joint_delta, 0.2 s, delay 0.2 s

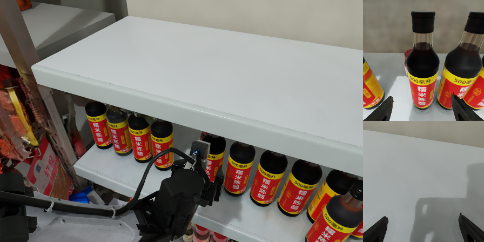R joints -19 67 103 -69 -15 -11, 274 -275 419, 85 -1 -52, 0 -100 2, 92. L joints -51 64 15 34 -36 -8, 274 48 158, 95 -24 -19, -24 -97 0, 75. Camera -132 39 638, 76 12 -64, 16 -99 0

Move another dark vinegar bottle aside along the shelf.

L526548500533531504499
